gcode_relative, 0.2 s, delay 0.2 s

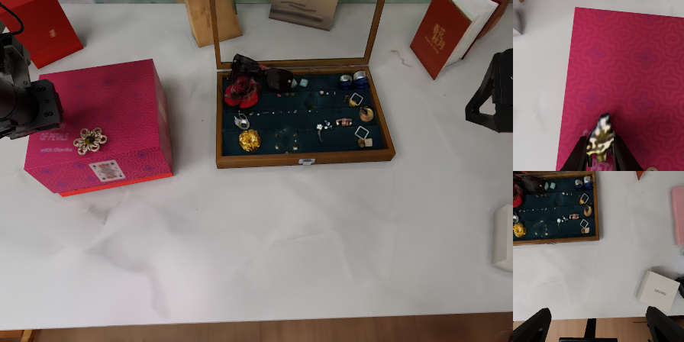R 275 -272 305, 44 0 -90, 0 -100 0, 92. L 401 359 127, 46 15 -87, 32 -95 0, 25. Camera 56 -2 559, 49 1 -87, 1 -100 0

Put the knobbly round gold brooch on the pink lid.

T2 G91 G1 X5.5 Y1.4 Z9.9 A0.5 B-1.4 C-0.1 S42.6
